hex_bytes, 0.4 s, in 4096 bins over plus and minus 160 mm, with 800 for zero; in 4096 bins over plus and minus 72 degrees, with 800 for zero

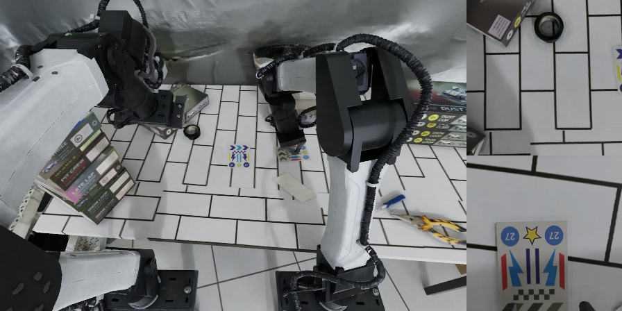R 166 526 447, 35 94 2, 6 0 -100, 40. L -169 366 391, 5 88 48, 99 0 -10, 94. Camera 580, -1 79 62, 100 2 0

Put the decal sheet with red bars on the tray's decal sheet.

7D97B68698048028020687FF800804800800800015
